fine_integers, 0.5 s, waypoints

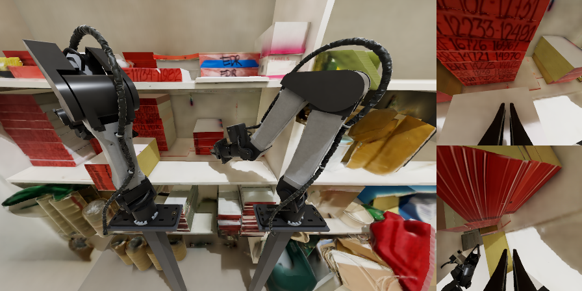R 276 29 83, 61 67 -43, -29 -32 -90, 10. L 283 384 171, 84 -23 -48, -19 -97 14, 9. Camera -247 0 413, 87 0 -49, 0 -100 0
27564,2864,8342,-19103,7342,-4661,1024,28281,38382,17062,25289,-1423,14616,942

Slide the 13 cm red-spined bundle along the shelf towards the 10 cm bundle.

23898,3837,7784,-19419,5915,-3668,1018,24886,43344,17429,25514,494,14223,1032
